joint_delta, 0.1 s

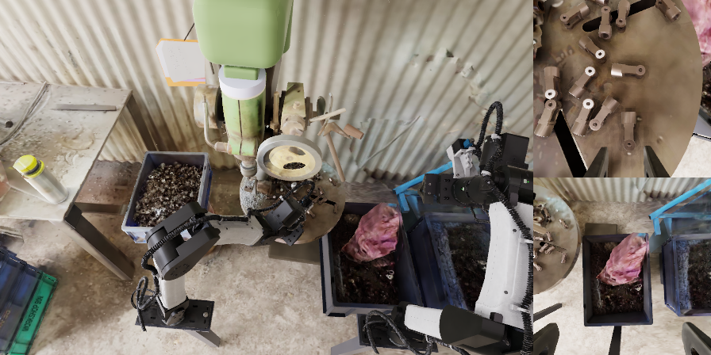R joints -13 76 98 -83 -7 -10, 276 -351 308, 49 2 -87, 0 -100 -2, 94. L joints -51 105 54 -1 -6 -7, 288 -19 30, 47 -41 -78, -67 -74 -1, 28. Camera -131 46 929, 55 4 -83, 8 -100 1

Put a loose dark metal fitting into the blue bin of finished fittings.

L500522512529501499499
